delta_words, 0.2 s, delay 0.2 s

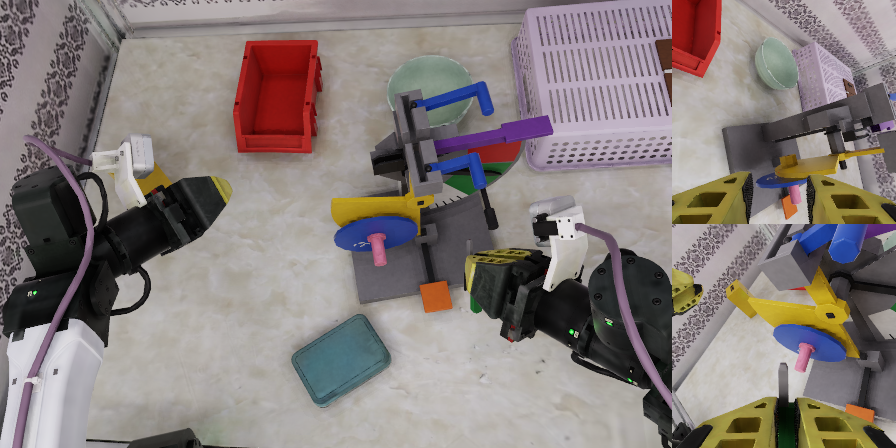R 70 619 224, -69 37 62, 70 55 45, 8. L -219 618 324, 64 41 65, 64 -75 -15, 27. Camera 853, -12 91 41, 99 13 0

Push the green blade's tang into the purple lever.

R right 1 up 37 away 25 cw 20 tipleft 17 close 8 L right 40 up 27 near 17 ccw 11 tipright 20 close 1
